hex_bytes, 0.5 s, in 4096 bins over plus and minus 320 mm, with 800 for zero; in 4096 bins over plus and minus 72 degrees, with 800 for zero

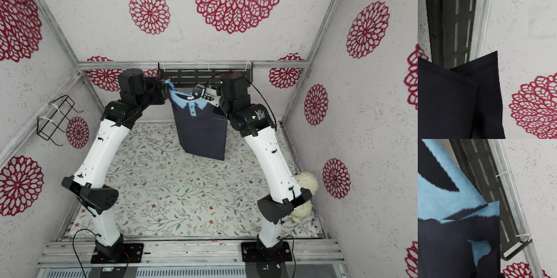R 44 390 554, -17 32 93, 32 -88 36, 12. L -177 391 628, 29 17 94, -18 -96 22, 11. Camera 875, 0 76 65, 100 0 0

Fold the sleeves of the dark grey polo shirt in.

800800800800800800FFF8017FE801800800800FFF
